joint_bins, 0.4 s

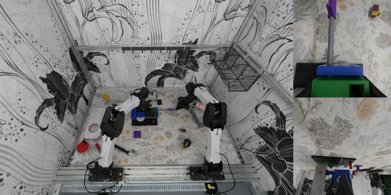R joints 4 131 113 -76 -34 84, 422 -181 97, -9 55 -83, -99 -16 0, 0. L joints -28 124 100 -47 33 55, 395 2 97, 2 -60 -80, -100 -3 0, 66. Camera -129 58 895, 64 0 -77, -1 -100 -1

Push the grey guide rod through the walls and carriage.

128 128 127 129 128 128 0 128 128 128 128 128 128 67
